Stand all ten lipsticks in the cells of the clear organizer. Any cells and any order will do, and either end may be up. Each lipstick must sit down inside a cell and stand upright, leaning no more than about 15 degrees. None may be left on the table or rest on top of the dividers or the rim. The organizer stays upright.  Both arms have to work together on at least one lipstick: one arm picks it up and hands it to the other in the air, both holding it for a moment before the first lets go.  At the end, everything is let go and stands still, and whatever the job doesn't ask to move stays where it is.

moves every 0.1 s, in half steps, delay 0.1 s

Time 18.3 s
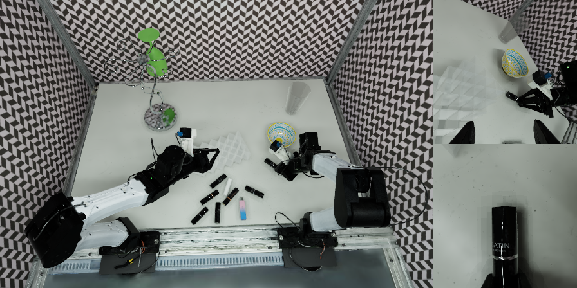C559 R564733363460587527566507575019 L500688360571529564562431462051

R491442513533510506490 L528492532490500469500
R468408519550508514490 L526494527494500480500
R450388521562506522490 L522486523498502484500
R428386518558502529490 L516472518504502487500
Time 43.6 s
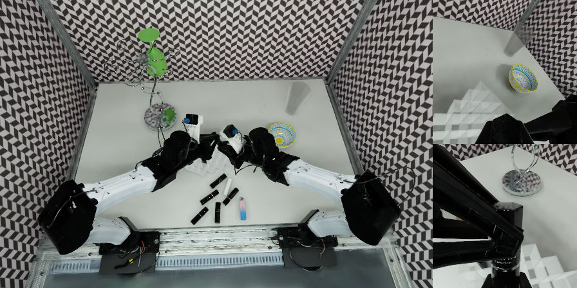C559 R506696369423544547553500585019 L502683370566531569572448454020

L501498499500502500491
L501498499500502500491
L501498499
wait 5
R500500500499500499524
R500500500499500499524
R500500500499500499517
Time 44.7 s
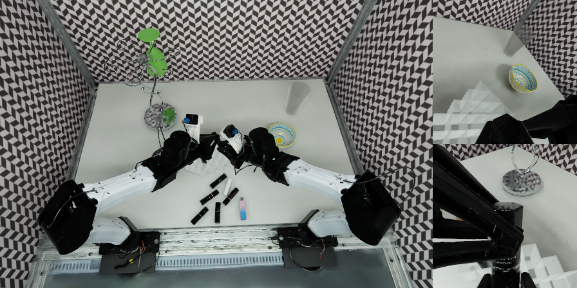C559 R506696368424544547553500585041 L502683370566531569572448454019

hold
hold
R499496501
R499494501 L493496507504500501490
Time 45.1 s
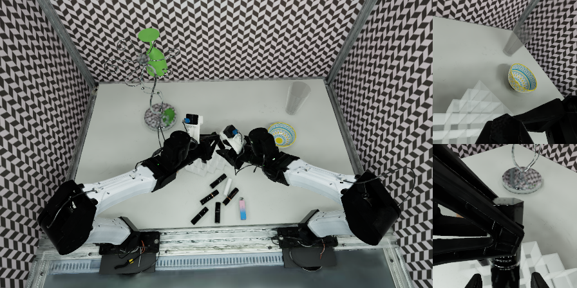C559 R506697368424545547553501585042 L502683370566531568572448454019

R499494501 L486492512507498501490
R499494501 L468484519517498505490
R497492503 L453476527526498508490
R507498496503500497500 L448478520539506517490
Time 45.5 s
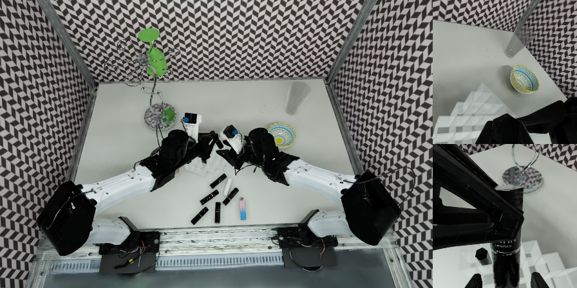C559 R506697368424545546553501585042 L498682372565529570574452452019

R515502490503500491500 L454482509549514524490
R522514474502496480500 L453500497555518535490
R524528460502494466500 L450512492558520543490
R507540443501482449500 L447520495555518543490
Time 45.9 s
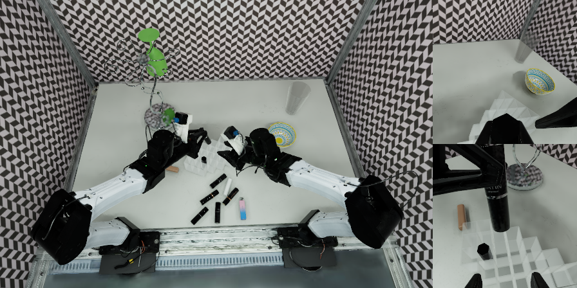C559 R509697366426549546552498585042 L488683373565524572576475440019

R483546427501470435500 L449522496552516541490
R459536418503456426500 L465532500538514533490
R448536413506448421500 L479542502525512526490
R454550405506442415500 L493538504515510516490
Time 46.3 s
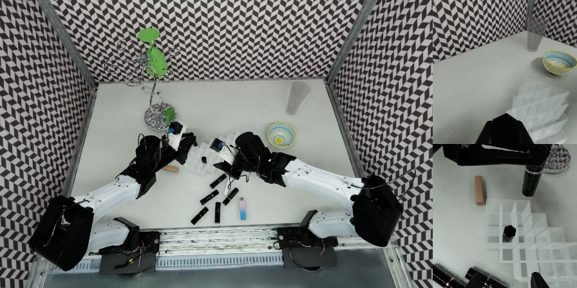C559 R500699354435569532531485594042 L481689372565523573575501433019

R468558402507440413500 L499540507505508510490
R484560403510440411500 L502526504502504504490
R495558405511440412500 L500512503
R503556409514438412500 L500504503
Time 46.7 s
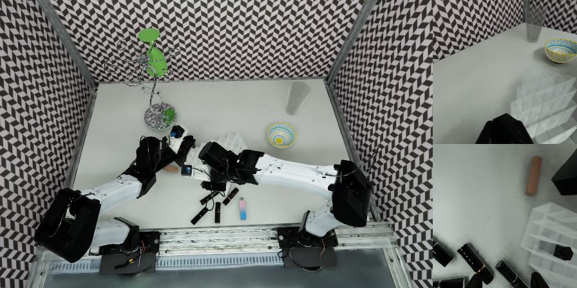C559 R489704338457589517492478597042 L480693373566525571573505431019

R511554415514438412500 L499506501
R517554423514440417500 L499508501
R520552429514444423500 L499510501
R525552441513450433500 L499510501
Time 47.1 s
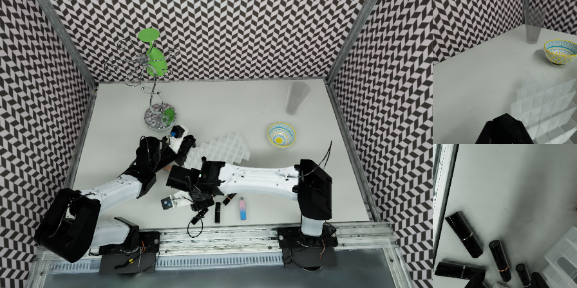C559 R483710324485598514456481588042 L481693373566524571572505431019

R522548450512454440500 L499510501
R520548464508464450500 L499510501
R517548473507472457500 L499510501
R518542484505480466500 L499510501
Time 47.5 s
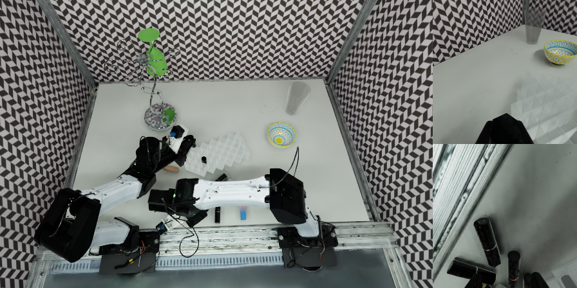C559 R481717317502599516438489577042 L480693373566524571572505431019

R520534491503486473500 L499508501
R520522497502490480500 L499510501
R520512499504492484500 L499510501
R518510498502492486500 L499510501
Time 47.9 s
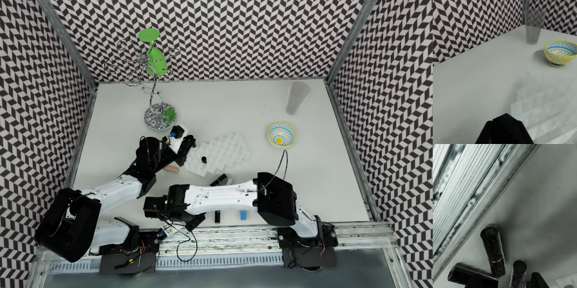C559 R481720316507598517435492575042 L481693373566523571572506431019

R518510498502492486500 L499510501
R518510498502492486500 L499510501
R518510498502492486500 L499510501
R518510498502492486500 L499510501
R518510498502494486500 L499510501
R518510498502494486500 L499510501
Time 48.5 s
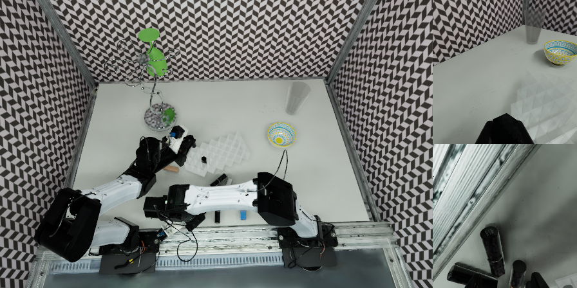C559 R481720316507598517434492575042 L481693373566523571572506431019

R518510498502494486500 L499508501
R518510498502494486500
R518510498502494486500
R518510498502494486500
